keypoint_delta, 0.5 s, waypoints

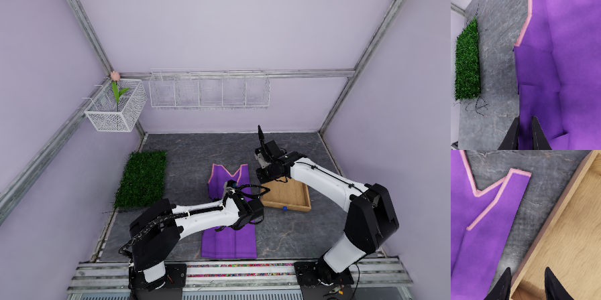R 167 685 411, -15 93 35, 93 1 36, 36. L -47 691 285, -43 69 58, 82 57 -7, 12. Camera 790, 0 77 64, 100 0 0

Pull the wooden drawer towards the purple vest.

R510506548455483480432480529 L570513501475474514495484510
